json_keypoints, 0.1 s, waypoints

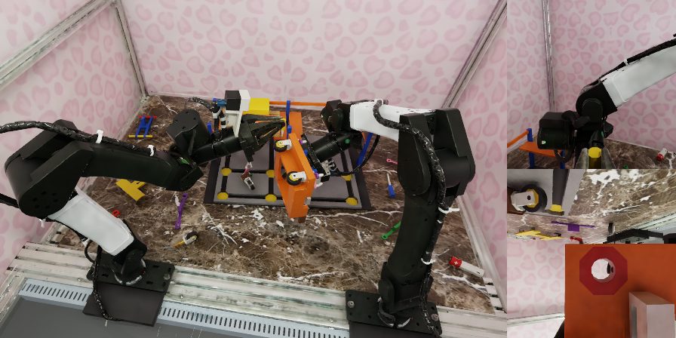R 264 -34 156, -31 81 -50, -93 -37 -3, 31. L 246 -9 323, 34 -90 26, -93 -36 0, 10. Camera -278 -32 746, 67 10 -74, 15 -99 0
{"right": {"points": [300.9, -131.8, 215.9, 287.4, -25.0, 157.0, 240.1, -43.9, 155.6]}, "left": {"points": [204.3, 99.9, 292.1, 231.5, -13.9, 322.9, 259.6, -3.2, 323.0]}}

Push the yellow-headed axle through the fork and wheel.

{"right": {"points": [299.1, -132.5, 215.3, 272.3, -31.2, 156.0, 253.7, -38.4, 155.5]}, "left": {"points": [201.8, 98.7, 288.8, 233.9, -13.4, 318.7, 252.6, -6.3, 318.8]}}
